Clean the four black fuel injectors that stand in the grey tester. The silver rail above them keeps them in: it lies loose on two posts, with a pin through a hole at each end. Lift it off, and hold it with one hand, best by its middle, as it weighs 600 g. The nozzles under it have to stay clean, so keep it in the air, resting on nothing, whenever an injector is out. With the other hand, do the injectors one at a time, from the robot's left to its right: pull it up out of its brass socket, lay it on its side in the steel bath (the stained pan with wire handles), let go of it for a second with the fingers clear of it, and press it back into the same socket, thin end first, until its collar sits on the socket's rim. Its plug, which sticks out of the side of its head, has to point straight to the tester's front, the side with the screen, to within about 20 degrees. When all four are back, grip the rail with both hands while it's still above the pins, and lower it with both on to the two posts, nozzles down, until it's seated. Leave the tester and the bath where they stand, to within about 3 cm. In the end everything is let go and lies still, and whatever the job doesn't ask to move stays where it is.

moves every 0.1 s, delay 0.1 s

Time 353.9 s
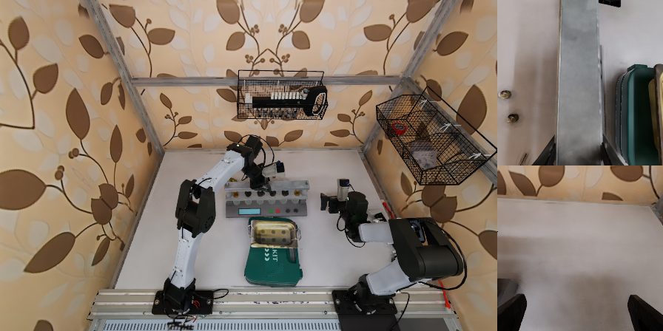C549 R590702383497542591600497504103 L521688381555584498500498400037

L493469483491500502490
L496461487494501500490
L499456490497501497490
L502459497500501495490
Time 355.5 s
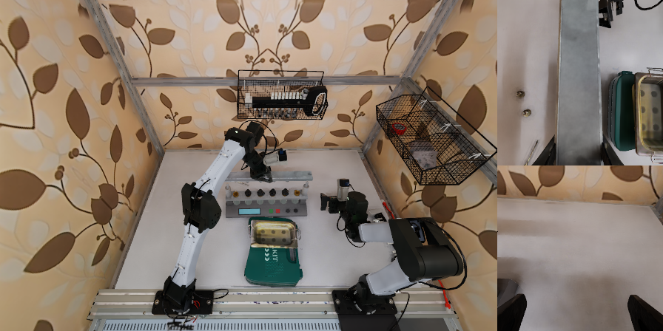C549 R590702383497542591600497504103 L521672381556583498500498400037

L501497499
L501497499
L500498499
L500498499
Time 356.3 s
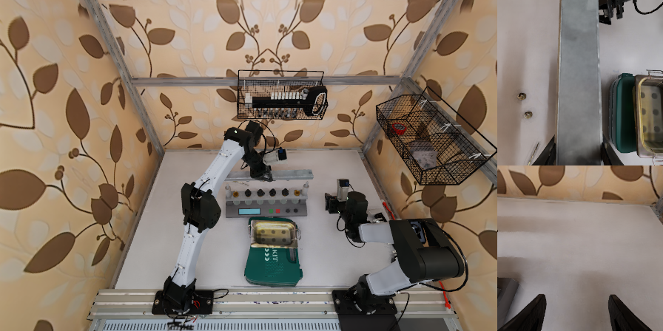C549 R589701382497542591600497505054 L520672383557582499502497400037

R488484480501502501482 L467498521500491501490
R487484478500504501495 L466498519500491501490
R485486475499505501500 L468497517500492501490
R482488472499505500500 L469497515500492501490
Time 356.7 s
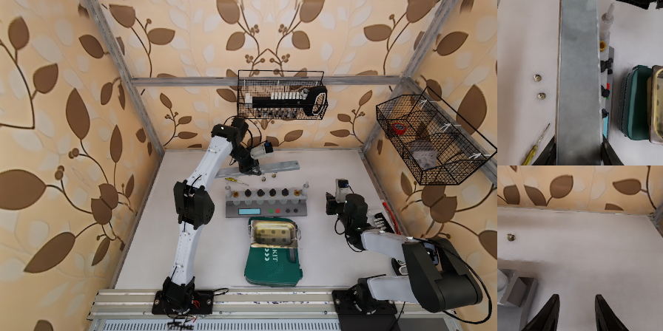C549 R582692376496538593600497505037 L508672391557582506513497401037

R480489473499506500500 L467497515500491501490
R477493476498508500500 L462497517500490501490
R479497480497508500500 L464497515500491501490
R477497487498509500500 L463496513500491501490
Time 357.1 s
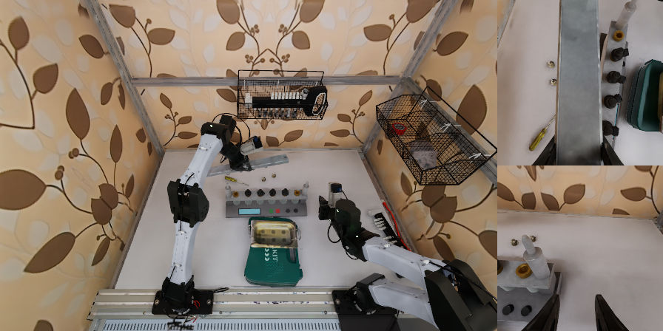C549 R571689367495538592600497506037 L497672398556582511523498403037

R475491494501510501500 L464496512500491501490
R469488498503509501500 L465496510500491501490
R468492500503509501500 L466496509500492501490
R468493501503510501500 L466495508500492501490
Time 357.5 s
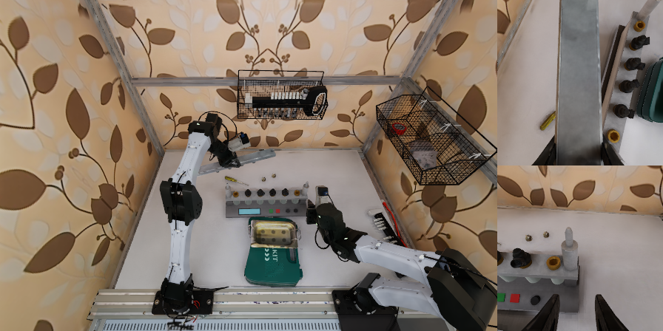C549 R559688365498538592600496504037 L486672402555582517533498405037

R466493502504510502500 L467495508500492501490
R478492503504509502500 L477495504500495501490
R478493503504508502500 L484496502500496501490
R474493502503508502500 L490498500
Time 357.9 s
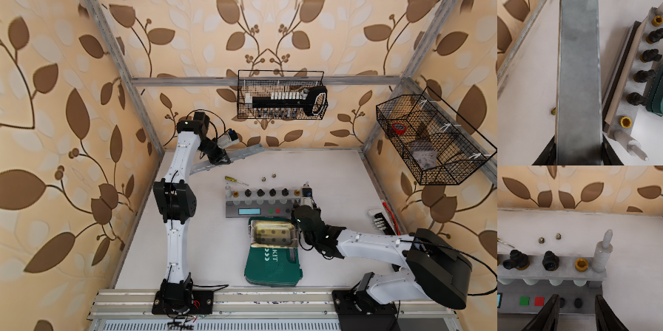C549 R549688365502536593600496499037 L476671406553582522540499408037

R462494501503506501500 L490500499498498501490
R473495500503505501500 L493499498
R476497500503506501500 L494502499
R474497500503507500500 L496505498497499501490
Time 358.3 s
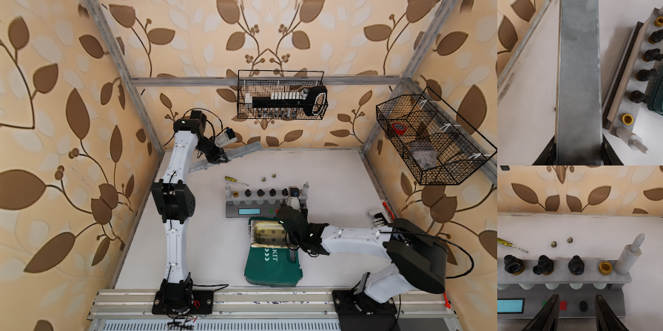C549 R538687365503535594600497498037 L475669406553581524541500409037

R461497501503506500500 L497507498497499501490
R472497500502505500500 L498508498497499501490
R476499500502506500500 L498508498497499501490
R474499500502506499500 L498507498497499501490
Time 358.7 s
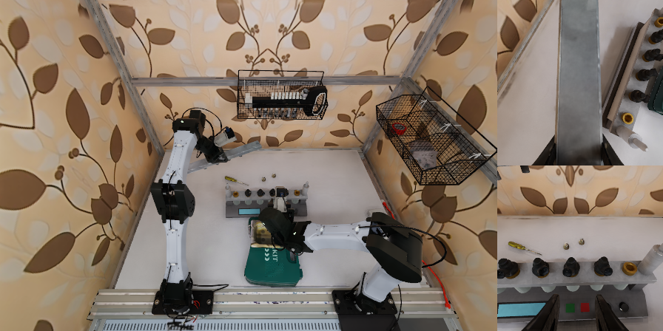C549 R526687366505533594600498495037 L475669406553581523541500409037

R465500501502505499500 L498506499
R461503501502505498500 L498505499
R464505503502506498500 L498505499
R472505504503506498500 L498504499
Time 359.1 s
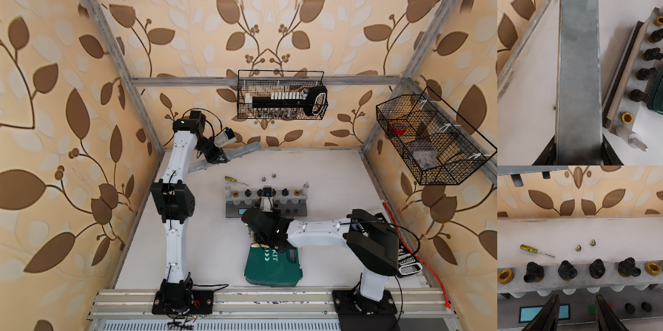C549 R511687367506532594600500493037 L475670405553582522541498409037

R478507505503505498500 L498501500
R483506505502505497500
R482505506502505498500
R485504504502504498500
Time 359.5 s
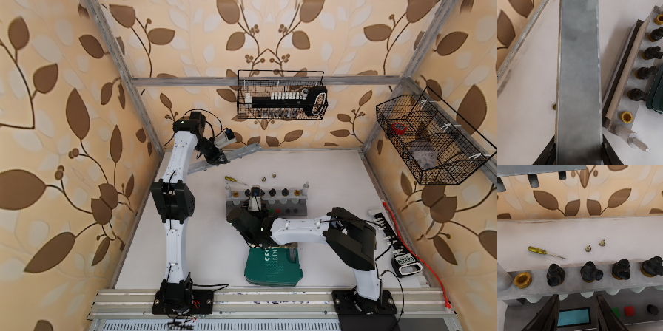C549 R503689370509531595600500490037 L475670405553582522541498409037

R489505502502503497500
R492505501502503497500
R492504502502503497500
R492504502502503497500
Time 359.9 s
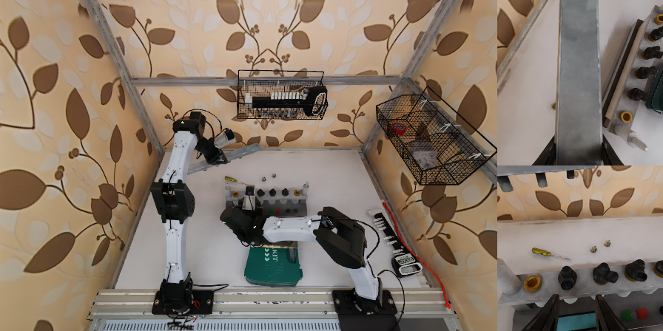C549 R500690371510530595599500489037 L475671405553582521541497409037

R493503501502503497500
R493504501502503498500
R493504500502502498500
R496504499502502498500
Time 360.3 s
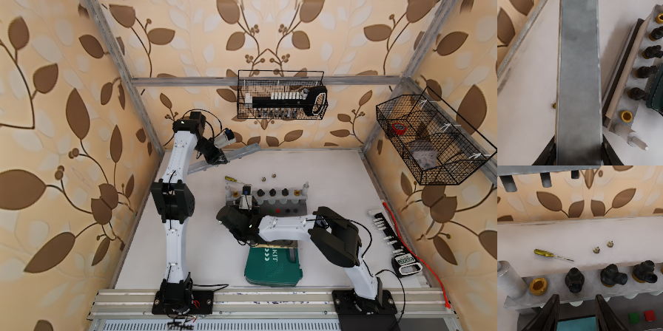C549 R497691372511530595599500488037 L474670405552582522541498409037

R498503498501502497500
R498501498502502498500
R499501498502502498500
R500501498502502498500
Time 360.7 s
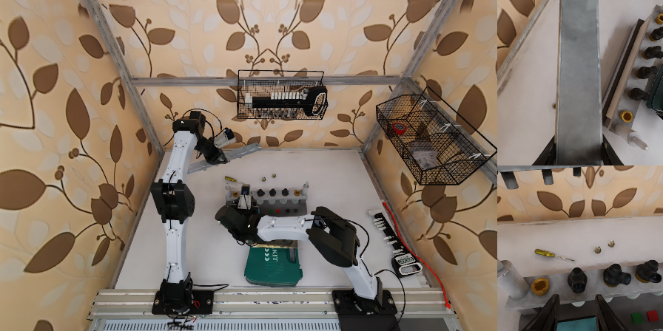C549 R497691372511530595599500488037 L474670405552582522541498409037

R499502498501502498500
R499502498
hold
hold
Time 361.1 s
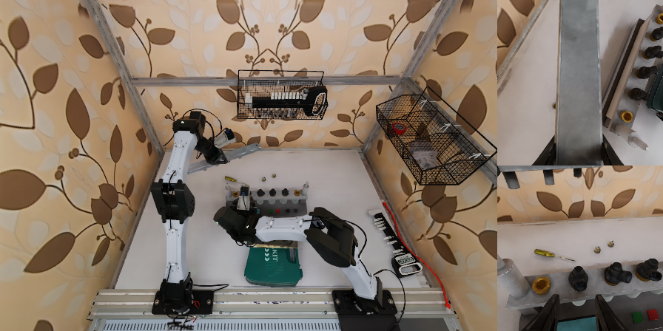C549 R496691372513529595599499487037 L474670405552582522541498409037

hold
hold
hold
hold
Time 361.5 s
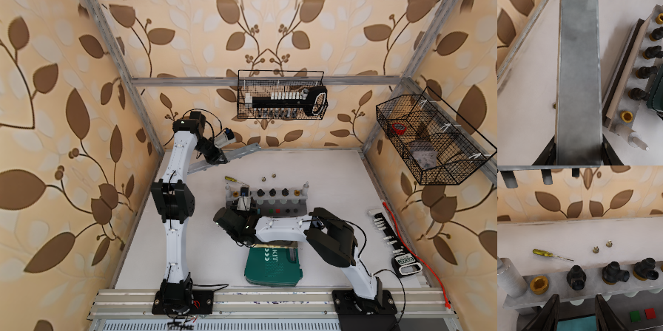C549 R497691372514529595599498486037 L474670405552582522541498409037

R501501502500501499500
R504502504
R505505507500504499500
R507507510500506498500
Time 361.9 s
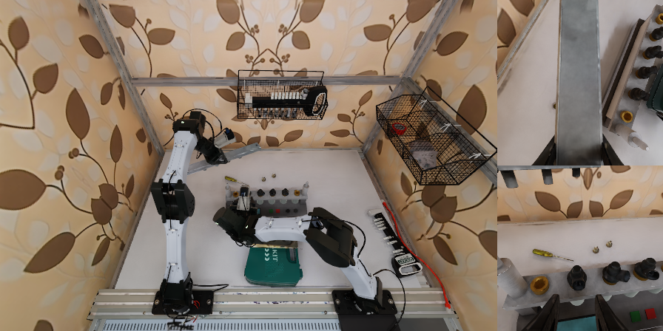C549 R497692372514528595599498486037 L474670405552582522541498409037

R503507516500505500500
R500507519500504501500
R502503516
R501502517
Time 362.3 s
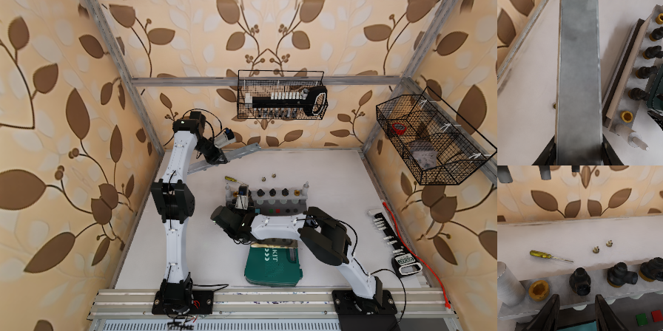C549 R496694376518528594598499482037 L474670405552582522541498409037

R502503515
R501504515
R502505514
R503505513
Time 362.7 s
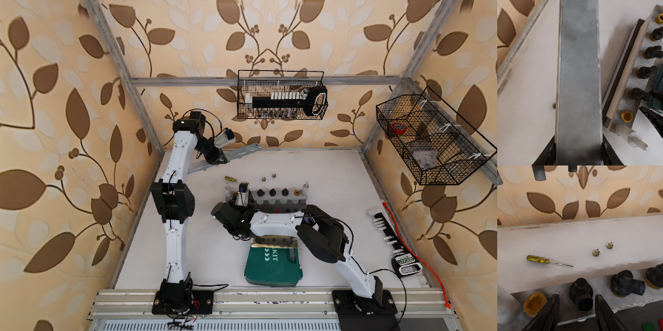C549 R496695379520527594598499480037 L474670405552582522541498409037

R502505512
R502506511
R503508509498499499500
R504511507498499498500
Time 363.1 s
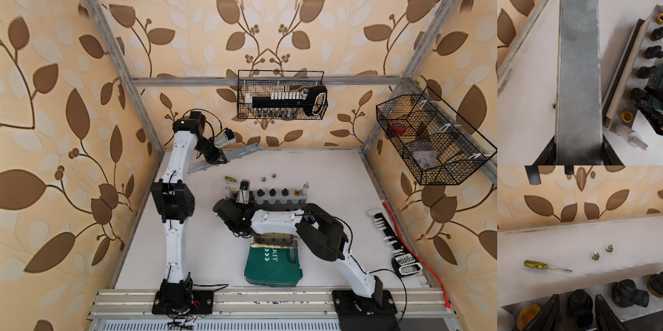C549 R497694382520526594598501479037 L474670405552582522541498409037

R503510505497499498500
R502508504498498498500
R502506504498498499500
R502506504
